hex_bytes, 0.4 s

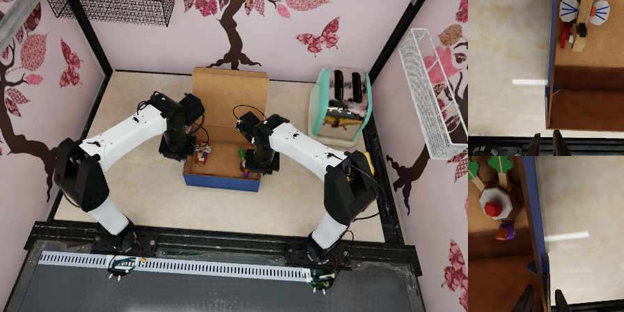R 100 812 405, 0 100 0, 100 0 -9, 20. L -152 771 432, 0 100 0, 100 0 -9, 12. Camera 915, 2 87 50, 100 -2 0

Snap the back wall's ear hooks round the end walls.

8097FE67C80C80C804C7F800800800800800800E13
